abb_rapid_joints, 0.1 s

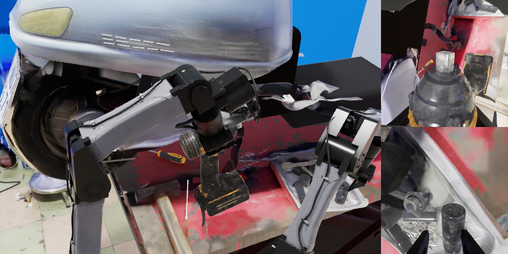R joints -44 126 104 -67 -14 -12, 334 -495 45, 17 18 -97, -52 -82 -25, 43. L joints -69 99 120 -85 -31 8, 210 -82 322, 61 -17 -77, -76 -38 -53, 66. Camera -580 11 884, 83 -4 -56, -5 -100 0
T_ROB_R: MoveAbsJ [-44.0,126.3,103.5,-67.0,-13.8,-11.6], vmax, fine, tool0;
T_ROB_R: g_MoveTo 42.5;
T_ROB_L: MoveAbsJ [-69.5,98.8,120.4,-85.5,-30.6,8.3], vmax, fine, tool0;
T_ROB_L: g_MoveTo 65.8;

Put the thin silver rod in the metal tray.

T_ROB_R: MoveAbsJ [-43.5,118.0,98.8,-65.2,-14.4,-11.3], vmax, fine, tool0;
T_ROB_R: g_MoveTo 46.6;
T_ROB_L: MoveAbsJ [-67.1,87.7,107.5,-85.1,-32.2,4.7], vmax, fine, tool0;
T_ROB_L: g_MoveTo 25.1;
